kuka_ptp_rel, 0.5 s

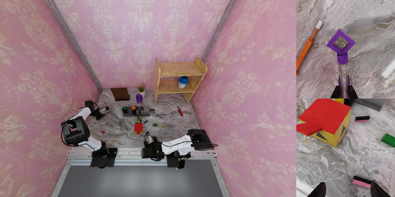R joints 96 76 32 -30 46 63, 93 -65 74, 67 27 -69, 43 -90 6, 62. L joints 24 93 58 -40 16 78, 321 397 70, 33 -15 -93, -80 -57 -19, 13. Camera -111 -54 898, 62 0 -79, 0 -100 0

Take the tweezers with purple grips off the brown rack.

R: PTP_REL {A1 5.38, A2 11.63, A3 0.68, A4 -3.74, A5 2.21, A6 19.63}
R: GRIP(62.9)
L: PTP_REL {A1 2.51, A2 3.35, A3 2.19, A4 -6.78, A5 -8.90, A6 13.92}
L: GRIP(0.0)
